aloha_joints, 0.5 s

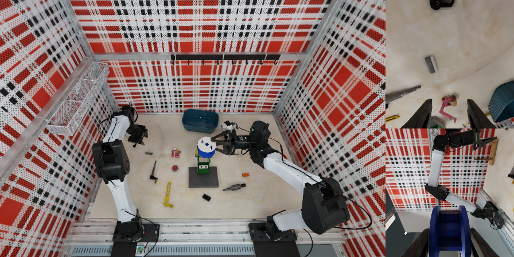R joints 19 81 52 27 -72 87, 279 -38 313, -2 100 1, 0 1 -100, 47. L joints 9 120 105 -66 14 -65, 440 327 114, 16 -21 -96, 94 -28 22, 44. Camera -125 52 895, 64 0 -77, -1 -100 0
[0.158, 2.088, 1.826, -1.157, 0.242, -1.134, 0.48, 0.331, 1.418, 0.907, 0.480, -1.264, 1.526, 0.51]

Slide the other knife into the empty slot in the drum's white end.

[0.178, 2.242, 1.869, -1.226, 0.183, -1.263, 0.50, 0.331, 1.418, 0.907, 0.480, -1.264, 1.526, 0.37]
